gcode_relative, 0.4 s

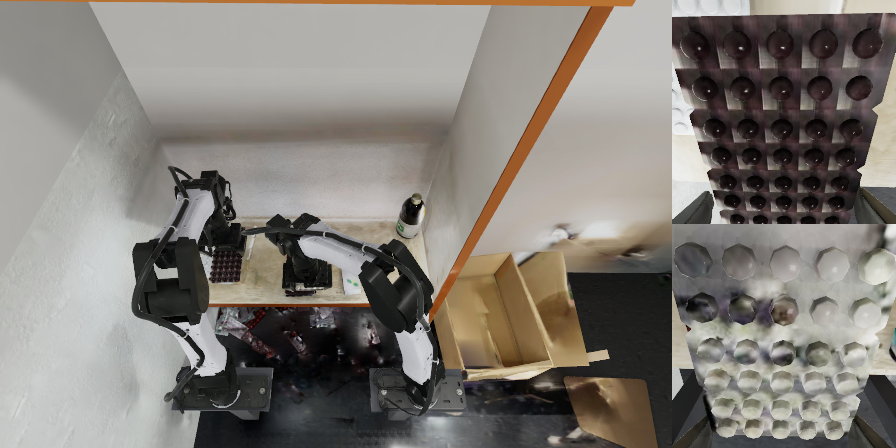R 240 42 442, -2 -2 -100, 4 -100 1, 75. L 323 262 471, -2 0 -100, 4 -100 0, 78. Camera -159 -25 1310, 57 0 -82, 1 -100 1

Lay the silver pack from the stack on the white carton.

T1 G91 G1 X6.0 Y-57.1 Z-3.2 A-0.4 B0.3 C1.8 S64.9
T2 G91 G1 X0.0 Y0.0 Z0.0 A0.0 B0.0 C0.0 S67.0
